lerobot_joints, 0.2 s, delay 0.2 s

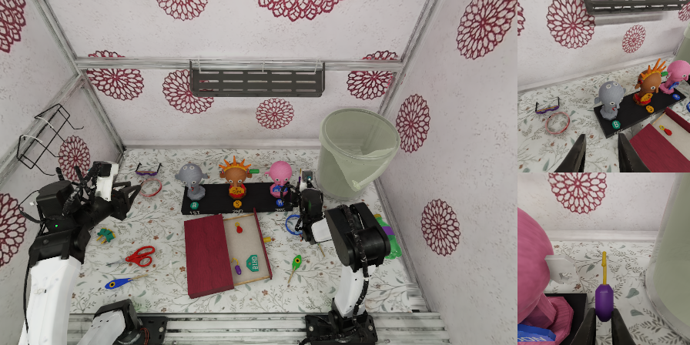R joints 13 108 37 54 11 4, 461 -230 98, 96 3 -27, 3 -100 0, 15. L joints 15 50 52 -27 36 14, 298 285 305, 86 -37 -34, -39 -92 1, 29. Camera -134 -58 887, 64 -1 -77, -1 -100 1
{"right_j1.pos": 12.9, "right_j2.pos": 108.4, "right_j3.pos": 36.9, "right_j4.pos": 54.0, "right_j5.pos": 11.1, "right_j6.pos": 3.8, "right_grip.pos": 15, "left_j1.pos": 15.2, "left_j2.pos": 50.5, "left_j3.pos": 52.0, "left_j4.pos": -26.6, "left_j5.pos": 35.6, "left_j6.pos": 14.3, "left_grip.pos": 30}

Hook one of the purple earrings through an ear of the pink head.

{"right_j1.pos": 12.9, "right_j2.pos": 108.3, "right_j3.pos": 37.0, "right_j4.pos": 53.3, "right_j5.pos": 10.7, "right_j6.pos": 3.8, "right_grip.pos": 0, "left_j1.pos": 15.2, "left_j2.pos": 50.6, "left_j3.pos": 52.0, "left_j4.pos": -26.8, "left_j5.pos": 35.4, "left_j6.pos": 14.3, "left_grip.pos": 31}
